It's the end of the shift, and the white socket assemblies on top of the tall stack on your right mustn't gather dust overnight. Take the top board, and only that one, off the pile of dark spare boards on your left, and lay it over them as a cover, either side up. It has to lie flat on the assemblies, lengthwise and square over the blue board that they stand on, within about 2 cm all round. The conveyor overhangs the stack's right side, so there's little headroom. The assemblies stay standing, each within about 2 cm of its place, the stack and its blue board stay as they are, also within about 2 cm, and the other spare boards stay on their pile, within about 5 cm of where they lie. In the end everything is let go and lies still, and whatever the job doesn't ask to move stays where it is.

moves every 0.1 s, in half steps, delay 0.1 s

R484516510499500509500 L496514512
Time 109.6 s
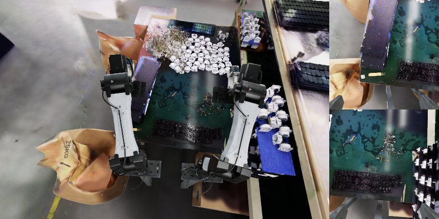C562 R568664350504585552599503488094 L465666356503587549600501492094

R467530521500498517500 L490528525499502498500
R442554539501498532490 L483550547499504498487
R418564556504496545490 L477560566502506495487
R406568569509498552488 L472566581506508493485
R402564575510500556493 L472564587509510495491
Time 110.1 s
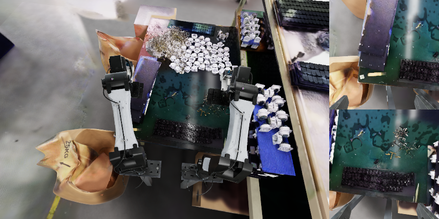C562 R560675353492588547598515489084 L463675360505590544600499491080

R398562580511500558490 L473560589513512495487
R399560584511500560493 L476558590513512495491
R397560585513500559489 L473558589513510495487
R397558585514500561492 L474560591512510493491
R395554586514498561489 L473562589512510493487
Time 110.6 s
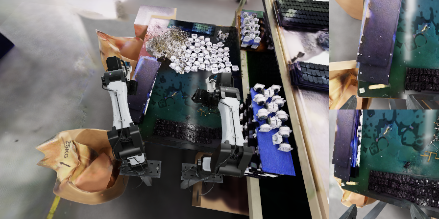C562 R543693363464582545588546487068 L458690374510590543599495487060

R396550587514498561493 L472564587511510494491
R396548587515498563490 L474564584511510494487
R395546586517498562493 L474564584511510494491
R394542584517498562490 L472562585511510494487
R394538584518496561493 L470558586512510493491
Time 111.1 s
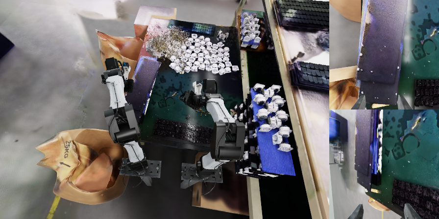C562 R525711375440566545568572485052 L453707387515590541598491483039

R394534584519496563491 L469552590513510495489
R396532583519496563494 L470548592515510494493
R398530580519496563500 L471552590515510494500
R399526578521496563500 L474558584512510493500
R402524575522496564500 L475564577511508494500
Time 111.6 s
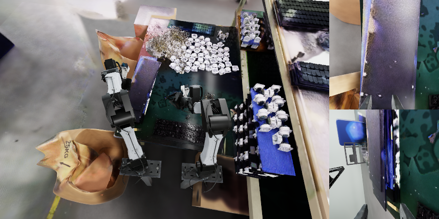C562 R508731387422544545540590482042 L448723401520589541597488479026

R402516576524496566500 L476568575511508496500
R415504570527496556500 L480562563511506496500
R429496556526496548500 L484556555512504498500
R448486538525496533500 L487542545512502498500
R459490528521496522500 L489532540512502498500
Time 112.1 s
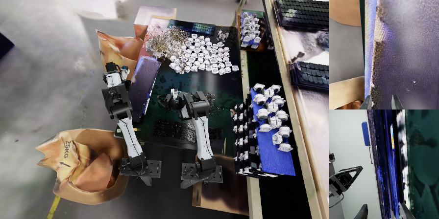C562 R492746399413518547511598483042 L445739410523589540596486476026

R473494514515496512500 L491520533510502498500
R479498508514498508500 L493512528510502498500
R486498503510498505500 L496502523510502498500
R490498502510498503500 L497498520508502497500
R492496501508500504500 L497498516508502497500
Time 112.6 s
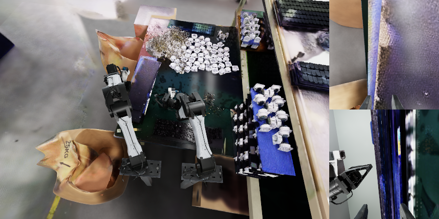C562 R489747401412511546506599488042 L444743413522588542596487476026

R492492501510500503500 L499498513505502496500
R492494501510500503500 L499498513505502496500
R492496501507498502500 L500500513505502496500
R492498501 L499500509
R496496501 L498500507
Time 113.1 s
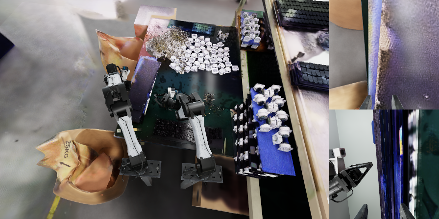C562 R488747401412509546505599490042 L445743415523587543596487475026

L497498503
L497498503
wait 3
L498510501
L496520501
L494528500501500502500
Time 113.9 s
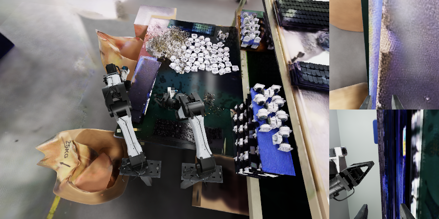C562 R488746402412508546504600492042 L444744415524587544596486475026

L494534500
L495530498
L500530494
L507526489
L513524484
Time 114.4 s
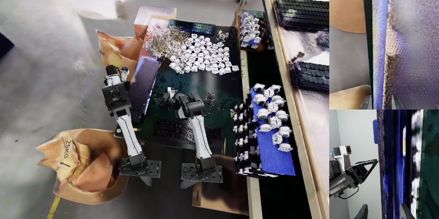C562 R488746402412508546504600492042 L443747417523586546596488474026

L530522478
L548516474
L564510470
L582510463492498501500
L592510460490500502500
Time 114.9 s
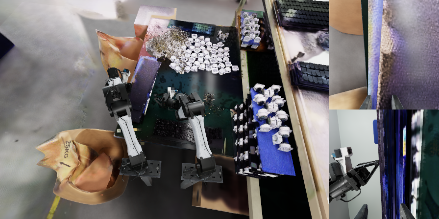C562 R488746402412508546504600492042 L446749416523585548596489474026

L589510459489498500500
L571510461489496500500
L556510460489494500500
L535492468490494502500
L521476471490496502500
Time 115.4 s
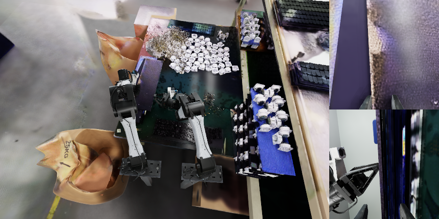C562 R488746402412508546504600491042 L459749413523585548596489473026

L502436470490496502500
L484396468492496501500
L461368470
L441358473
L443390466
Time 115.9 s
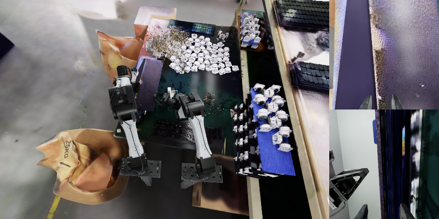C562 R488746402412508546505600491042 L455734410523586546596488475026

L459428458494502500500
L487462460491504499500
L503472467493506498500
L507470478
L505468485
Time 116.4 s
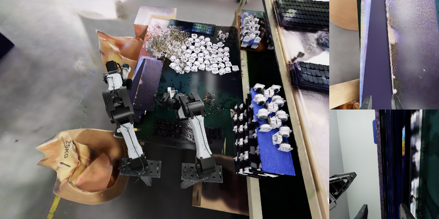C562 R488746402412508546505600491042 L449729406523587544596487475026

L503466490
L502466493
L502466493
L502466493
L500468496
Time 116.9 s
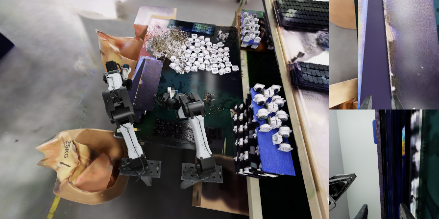C562 R488746402412508546505600491042 L449728405524587543596487475026

L499478498
L499492498
L501504497
L501506497
L499506498
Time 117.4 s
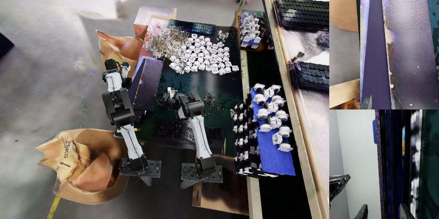C562 R488746402412508546505600491042 L449724405523587545596488474026

L500506500
L500506500
L500506500
L500506500
L500506500
L500506500
L500506500
L500506500
L500504500
L500504500
L500506500
L500504500
L500504500
R493498511501496502493 L500504500
R485496523502492506493 L500504500
R481496530503490508491 L500504500
R480498527500488506494 L500504500
R485502516496488506494 L500504500
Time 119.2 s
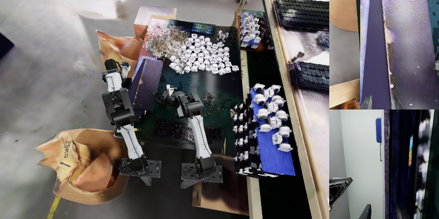C562 R486745406410504544502600495032 L449724405523587545596488474026

R486502509495490504500 L500504500
R492504503494492502490 L500504500
R495506498494494502491 L500504500
R496506495494496502495
R498504494
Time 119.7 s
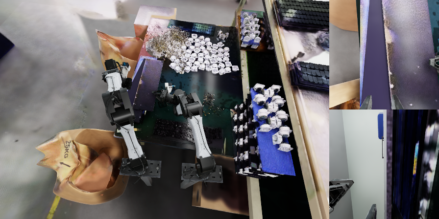C562 R484745409409502540500600495020 L449724405523587544596488474026

R499502496
hold
R499500496498498501492
R499500498500498500492
R499500498500500500495
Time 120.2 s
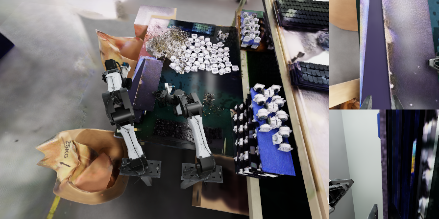C562 R484746408408502540500600494015 L449724405523587544596487474026

hold
hold
hold
R500500500500500500487
R500500500500500500487
hold
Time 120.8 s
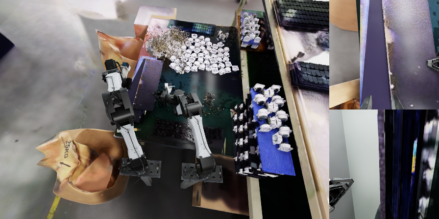C562 R484745408408502539500600495004 L449724405523587544596488474026

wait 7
R500480500497502499497
R503456501
R508432499500516487497
R511408502502530478497
R522392502506542464497
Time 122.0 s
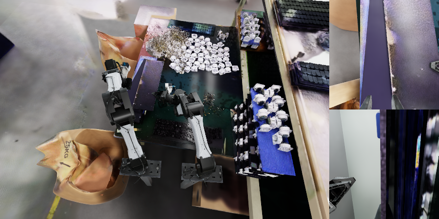C562 R485742406409506541503600491004 L449724405523587544596488474026

R528384507514546450497
R542386504518542440497
R551392500521538430497
R559406493519530425497
R564422483513524420497
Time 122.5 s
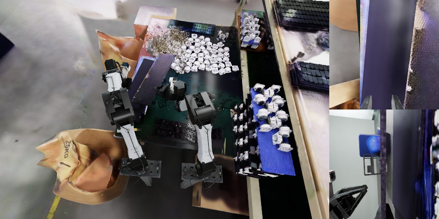C562 R490722404426529561529595489004 L449724405523587544596488474026

R565436474509516416497
R566440471507512414497
R569430473509504414497
R571416474511500415497
R577408472511494415497
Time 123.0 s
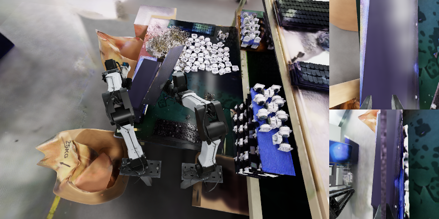C562 R500711400452558566567573485004 L449724405523587544596488474026

R582406468511490415497
R585408464511486415497
R590410460509484416497
R591410458509482416497
R592406460511480415497
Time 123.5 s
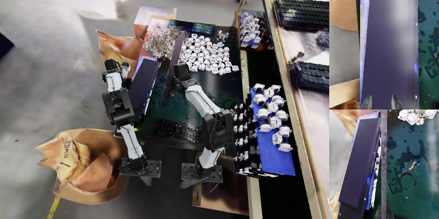C562 R513699395479573565593535491003 L449724405523587544596488474026

R594406459512480417497
R594406459514480416497
R592410460514480418497
R591412462514480418497
R587410466516482417497
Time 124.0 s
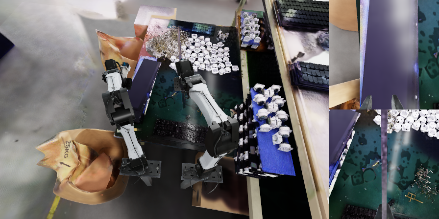C562 R530689387509576564599485505003 L449724405523587544596488474026

R587412466516484417497
R586416462516486417497
R589424459514490416497
R589426459514496416497
R591422462518498417497
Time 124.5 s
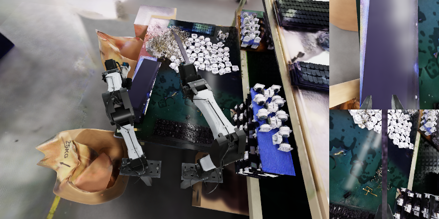C562 R543682380532566568583446513003 L449724405523587544596488474026

R594422461521504418497
R597422456521508420497
R605424449522516421497
R611428442523522423497
R625438422524532425497
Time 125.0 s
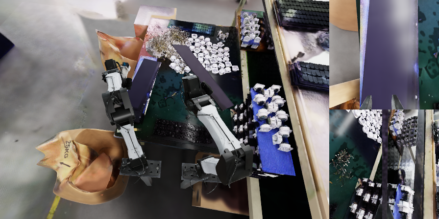C562 R559679371556543570548413515003 L449724405523587544596488474026

R634444406523538430497
R636450390523544436497
R632450383524548444497
R623452378523552458497
R617458374521554469497
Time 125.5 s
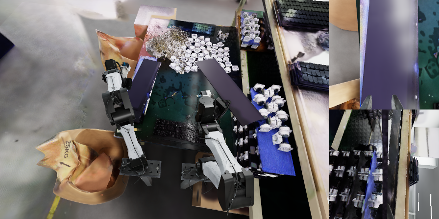C562 R585682352581514557512401508003 L449724405523587544596487474026

R604462376520554480497
R591474383519550487497
R567482405516542490497
R553488419512536493498
R534488441512526493497
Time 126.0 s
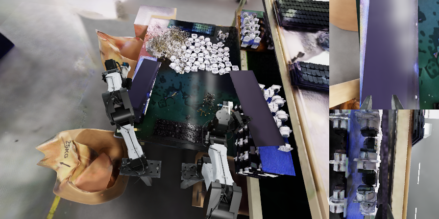C562 R604683331596504528503400504003 L449724405523587544596487474026

R524486451512522493497
R512482468512514493497
R506480476512510493497
R502478482511506496497
R502480482511506496497
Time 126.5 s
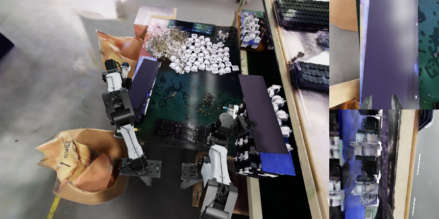C562 R608684326598503520502400502003 L449724405523587544596487474026

R503480484511506496497
R503480484511506496497
R501482487509506497497
R500486489508504497497
R500492496
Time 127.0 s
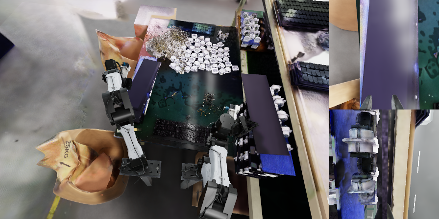C562 R608682324598501517501400499003 L449724405523587544596487474026

hold
hold
hold
hold
hold
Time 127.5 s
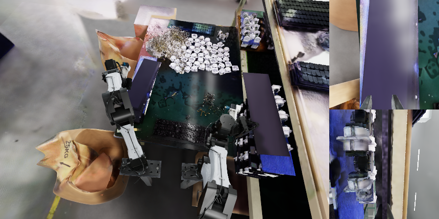C562 R608681323599500517500400497003 L449724405523587544596487474026

R509504495
R517504487
R530506476498502501498
R535510472498500501497
R539514473
R540516477494494502497
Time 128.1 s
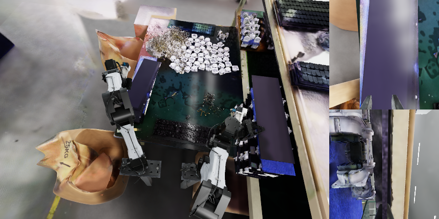C562 R614681317600499509499400496003 L449724405523587544596487474026

R537516484496490501497
R534516489496488501497
R523520500496486501497
R517520506498486501497
R508520516500484500498
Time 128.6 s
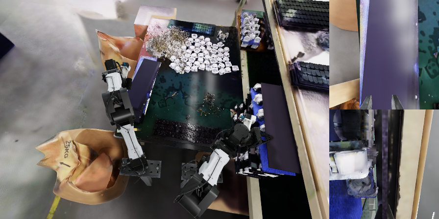C562 R622683309600500506500400497003 L449724405523587544596487474026

R502518516502488499497
R499514515502490499497
R499512513504492499497
R498508511504492499497
R498512511502492499498
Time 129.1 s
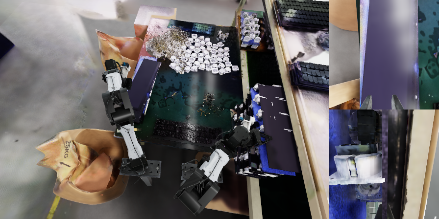C562 R623687310600501509501400498003 L449724405523587544596487474026

R498510511500492500497
R498508511500494500497
R497506510500494500497
R499506509500494500497
R499506509501494502497
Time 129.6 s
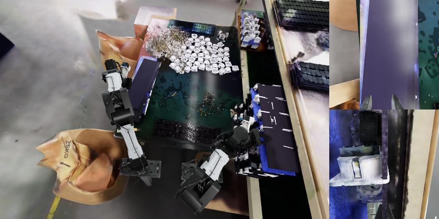C562 R623688310600500509500400497003 L449724405523587544596487474026

R499506509
R498506507
R499506503
R498506501
R500506500
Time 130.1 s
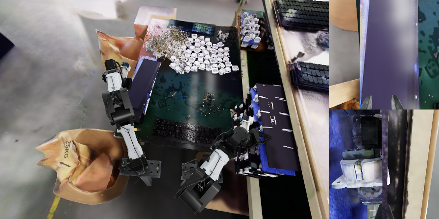C562 R623688311599500511500400497003 L449724405523587544596487474026

R498506501
R498504501
R500506500
R500506500
R500504500
R500506500
R500506500
R500506500
R500504500
R502504499
R500506500
R500504500
hold
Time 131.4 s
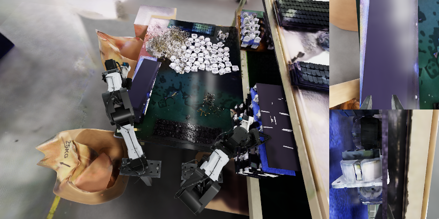C562 R623688311599500512500400496003 L449724405523587544596487474026

hold
R500504500
R500504500498500501540
R500504500498500501540
R500498500497500499528
R500484500
R500480500504500492500
R502480499504500492500
